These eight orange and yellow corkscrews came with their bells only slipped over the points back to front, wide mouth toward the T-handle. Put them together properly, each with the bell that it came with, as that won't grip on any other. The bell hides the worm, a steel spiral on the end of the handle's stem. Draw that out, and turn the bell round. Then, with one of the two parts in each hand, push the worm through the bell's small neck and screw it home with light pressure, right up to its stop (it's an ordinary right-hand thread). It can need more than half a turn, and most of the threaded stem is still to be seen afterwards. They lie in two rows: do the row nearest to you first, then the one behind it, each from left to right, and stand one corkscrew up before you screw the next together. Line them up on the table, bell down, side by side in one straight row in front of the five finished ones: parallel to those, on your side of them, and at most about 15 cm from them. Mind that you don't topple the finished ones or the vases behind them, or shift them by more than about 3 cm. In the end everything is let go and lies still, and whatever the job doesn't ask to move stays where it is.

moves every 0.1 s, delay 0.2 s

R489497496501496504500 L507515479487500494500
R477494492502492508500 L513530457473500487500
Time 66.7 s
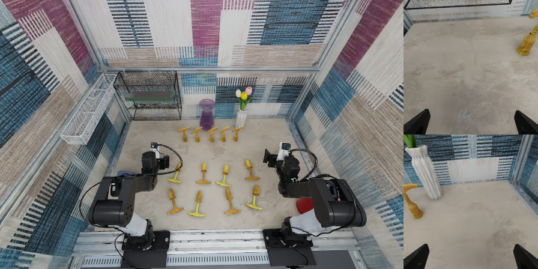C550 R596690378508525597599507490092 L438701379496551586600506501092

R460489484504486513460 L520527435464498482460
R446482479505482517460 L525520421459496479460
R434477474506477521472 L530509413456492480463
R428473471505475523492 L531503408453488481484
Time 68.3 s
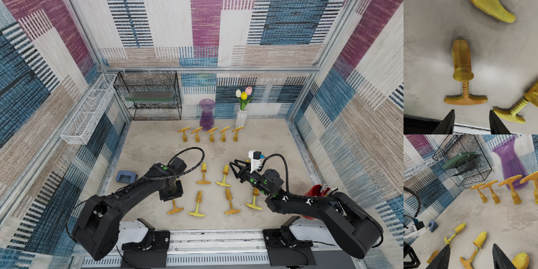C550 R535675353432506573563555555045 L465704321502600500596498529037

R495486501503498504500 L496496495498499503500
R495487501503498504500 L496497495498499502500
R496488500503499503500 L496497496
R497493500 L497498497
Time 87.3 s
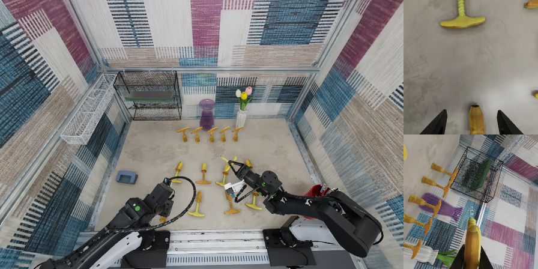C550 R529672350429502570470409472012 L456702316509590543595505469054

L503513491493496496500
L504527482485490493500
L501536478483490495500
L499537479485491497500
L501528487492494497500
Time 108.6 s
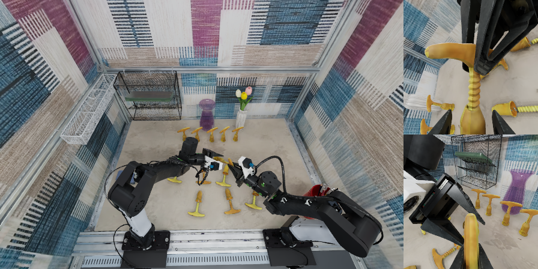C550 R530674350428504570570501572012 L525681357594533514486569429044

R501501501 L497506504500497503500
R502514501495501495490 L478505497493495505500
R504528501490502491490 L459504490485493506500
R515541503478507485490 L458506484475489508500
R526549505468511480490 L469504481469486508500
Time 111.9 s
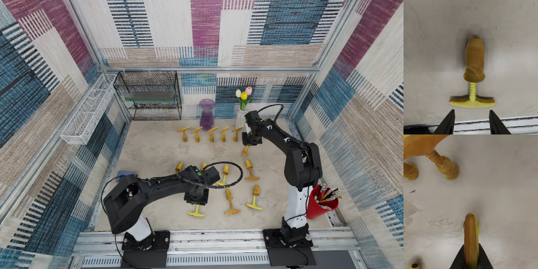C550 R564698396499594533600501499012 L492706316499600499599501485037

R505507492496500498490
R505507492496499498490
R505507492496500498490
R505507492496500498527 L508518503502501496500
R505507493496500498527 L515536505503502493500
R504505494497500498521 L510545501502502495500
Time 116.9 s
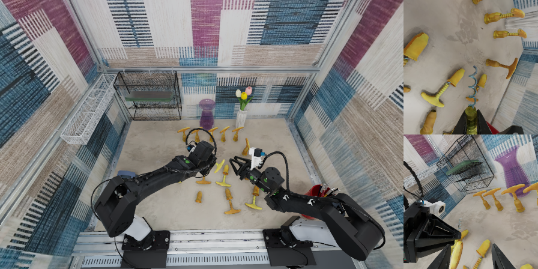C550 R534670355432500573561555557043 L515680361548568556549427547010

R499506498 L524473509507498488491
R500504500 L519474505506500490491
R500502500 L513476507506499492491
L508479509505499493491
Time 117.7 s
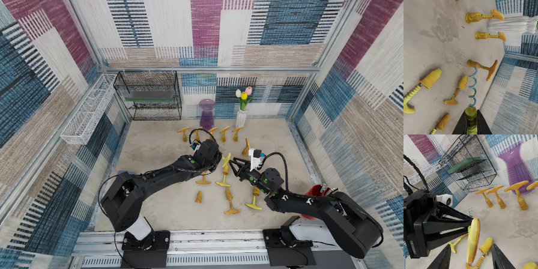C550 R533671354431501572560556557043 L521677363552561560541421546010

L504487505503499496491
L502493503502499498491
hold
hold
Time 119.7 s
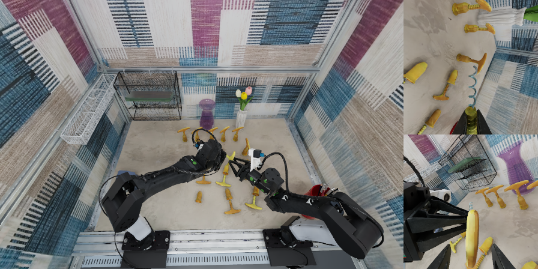C550 R533671354430502572560556557043 L527672361557556560538417541010

R500500500501500500460 L502501497
R500500500500500500479
R500500500500500500489
R500500501500500500489
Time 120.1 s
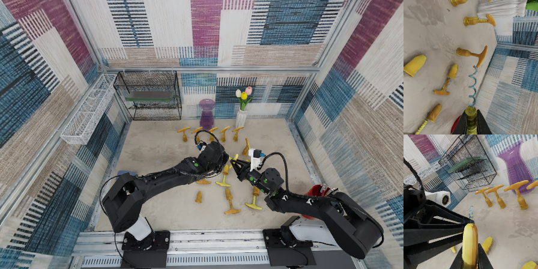C550 R533671354431502572560556557012 L529672359558556559539417540010

R500500501500500500489
L499501500500500500527
L499501500500500500527
L499501500500500500521
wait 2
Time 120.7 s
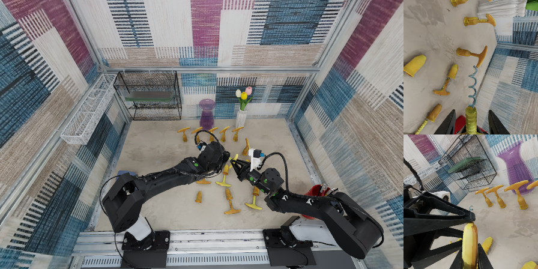C550 R533671354431502572560556557012 L529672359558556559539417540036

hold
L484500486499502506500
L470499472499503511500
L460509463501508522500
L458519461503513530500
L456541459504519542518
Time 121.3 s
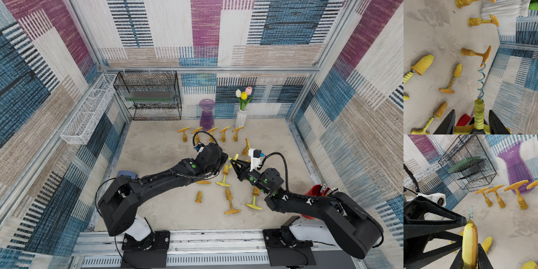C550 R533672354431502572560556557012 L523671354556559558544419539036

L451560455503523551518
L447566451503527555510
L445563451504530556500
L448557455504531552500
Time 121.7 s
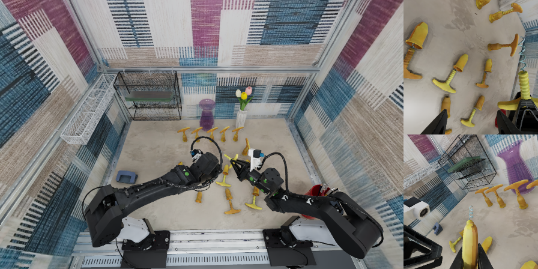C550 R533672354431502572560556557012 L512684341541576551579443523054

L451552458503530548500
L459542466502525539500
L466534473500520531500
L476522485500512522500
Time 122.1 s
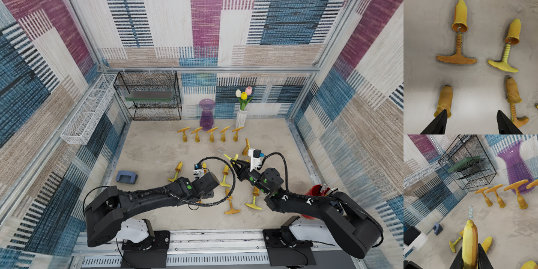C550 R533672354431502572560556557012 L500700326519588544598482493054

L482513492500507515500
L486507496500503510500
L487505497500502508500
L488505497500501507500
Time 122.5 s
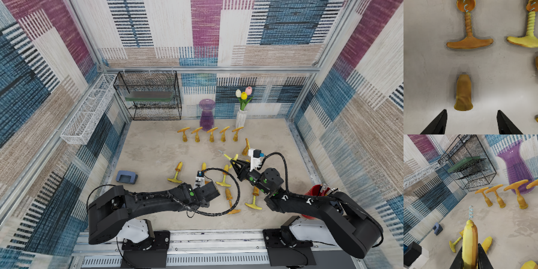C550 R533672354431502572560556557012 L497704323512589543599494484054

L488505497500501507500
L490504497500501506500
L493503498499501504500
L496502499
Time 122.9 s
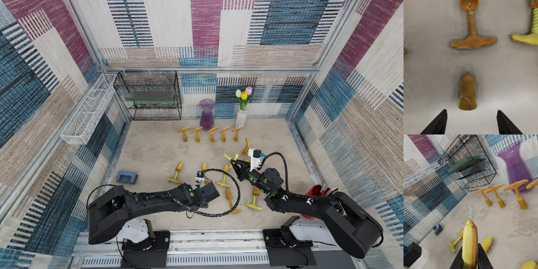C550 R533672354431502572560556557012 L495705323509590543599498483054

L498502500
hold
hold
hold
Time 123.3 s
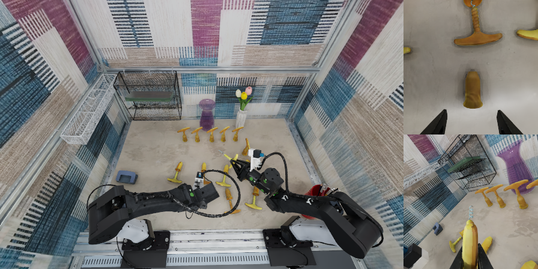C550 R533672354431502572560556557012 L494706322507590543598501482054

hold
L509514510502499496500
L517528519503500493500
L512536520502499495500
L509532517501499497500
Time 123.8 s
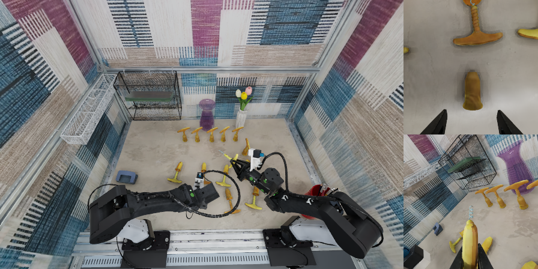C550 R533672354431502572560556557012 L494710324506590543598502482054

L509519512501500496500
L508512508501500496500
L506506505500500496460
L502507501499500498460
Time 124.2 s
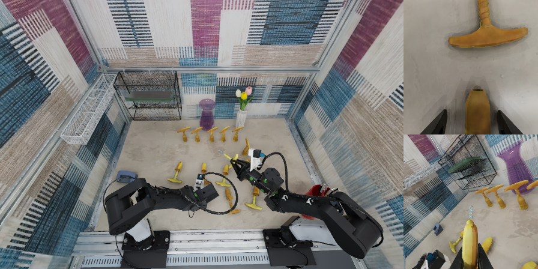C550 R533672354431502572560556557012 L494719328505590544599502483054

L499506499498500499465
L498506498498500500473
L498506498498500500472
L498506498498500500472
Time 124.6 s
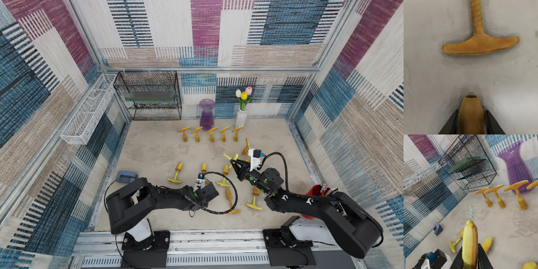C550 R533672354431502572560556557012 L495719328507589545599501483029

L498506498
L498506498
L498506498
L498506498
L492497493495502504490
L486488487492505508490
L495468495492513505490
L508450504493520500490
R500500499507501494490 L518449516495529495490
R500500499513501488490 L520459518495537495490
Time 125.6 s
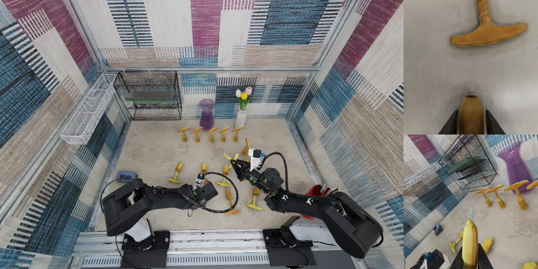C550 R533672354431502572560556557012 L493713328505592539597506475029

R500500499523501478490 L515471519497546496490
R500501498530500470490 L517473520499552495490
R499502498539500461490 L522465527506558491490
R498502497546500455490 L527458533513563488490
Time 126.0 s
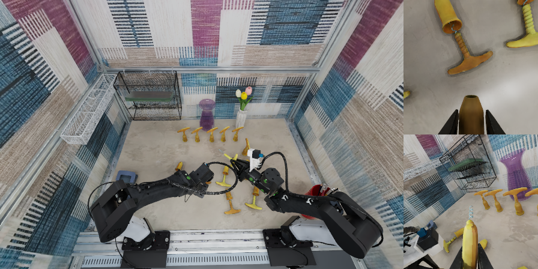C550 R533671354430501572567537564012 L495704336520593530583501444029

R497502496552500448490 L528456537521566486490
R497502496557500444490 L527456539528567485490
R497503496560501441490 L527455540536565484490
R498503496562501439490 L527451542542564483490
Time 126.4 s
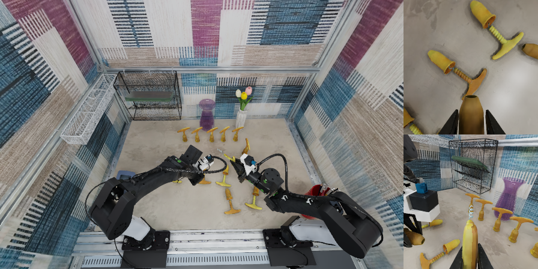C550 R532670353429500571568475568012 L498695348542588524542504410029

R497503496562501439490 L527449542548559484490
R498504496561501440490 L525449542551555484490
R498504496557501444490 L522452538551548485490
R499504496553501448490 L520454535550543487490
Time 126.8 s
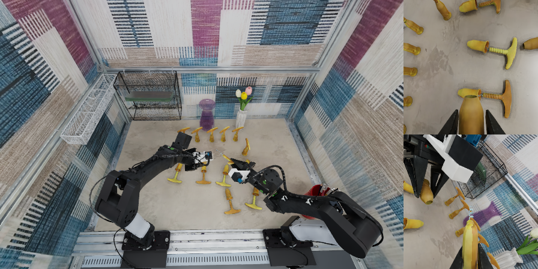C550 R530670352428500570533412534012 L501687361564573523494536407029

R499504496545501454490 L518457530545535488490
R499504497540501460490 L518459527541529490490
R499504497529501470490 L519465516531520491490
R500504497521501478490 L521471506523514492490
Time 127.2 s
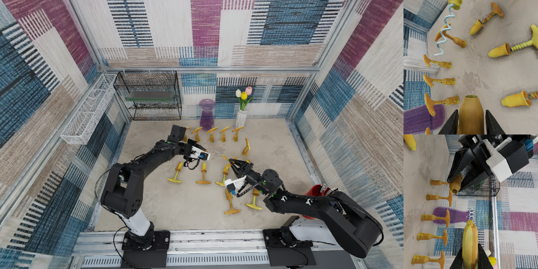C550 R529670351428500569489401489012 L503681371577558525470569434029

R500504497512501486490 L522476496514511493490
R501504498507501491490 L521481490509509493490
R501504498503501494490 L517485489505508494490
R501504498502501496490 L512485491504506494490
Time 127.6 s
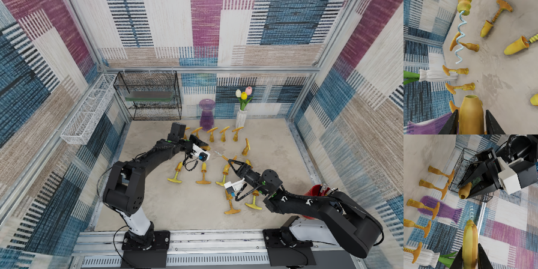C550 R529670350428501569474407474012 L506678373580553527466578448029

R501504498501501497490 L508482495504505494490
R501504498 L508482496503504494490
R501504498 L508482495503504494490
R501504498 L508483495503504494490
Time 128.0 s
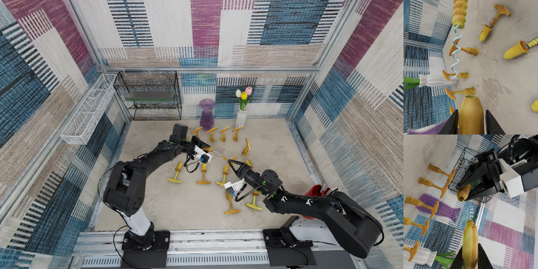C550 R529670350428501569472409471012 L508678372581553526465579449029

R501505498 L507484496503504494490
R501505499 L505487496502503496490
R501505499 L502492497501502497490
R501503499 L501496499
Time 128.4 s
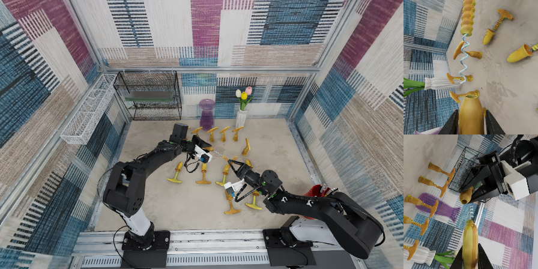C550 R529671350428501570470409471012 L510675371584548525467582453029

R501502500
hold
hold
hold
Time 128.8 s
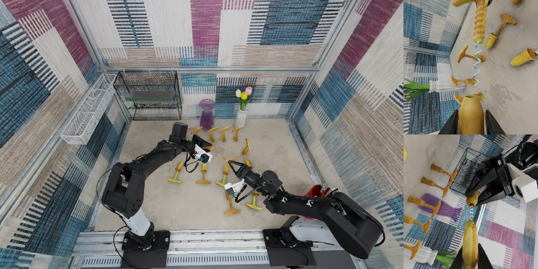C550 R529672350428502570470409472012 L510674371585547524468582453029

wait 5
L500501499
L501501498500499502490
L503501496
L504501494501499503490
L502501496
L499501497
L497503499
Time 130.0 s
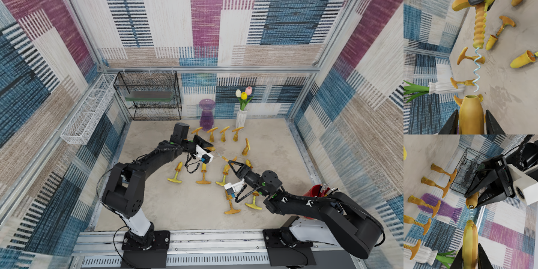C550 R529672350428502570470409472012 L512673370585547524467582454029

L497504499
L498504499
L498504499
L498503499
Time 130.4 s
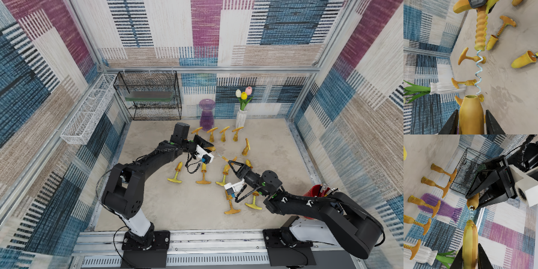C550 R529672350428502570470409472012 L512673369585547524467583454029

L499502499
hold
hold
hold
